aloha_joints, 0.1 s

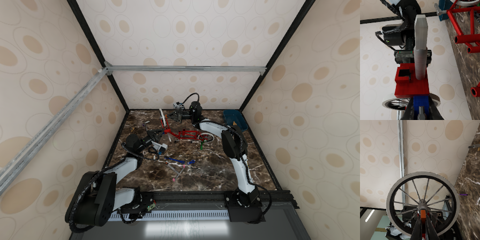R joints 32 133 103 34 -65 86, 426 130 262, -10 99 3, 11 4 -99, 6. L joints -5 75 22 55 45 95, 330 158 236, 65 -76 3, 10 5 -99, 13. Camera -55 63 793, 65 -1 -76, -1 -100 1
[-0.089, 1.311, 0.387, 0.968, 0.785, 1.656, 0.14, 0.551, 2.330, 1.797, 0.592, -1.128, 1.504, 0.06]

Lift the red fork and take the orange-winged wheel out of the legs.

[-0.089, 1.310, 0.387, 0.967, 0.785, 1.656, 0.00, 0.544, 2.391, 1.918, 0.521, -1.127, 1.503, 0.00]
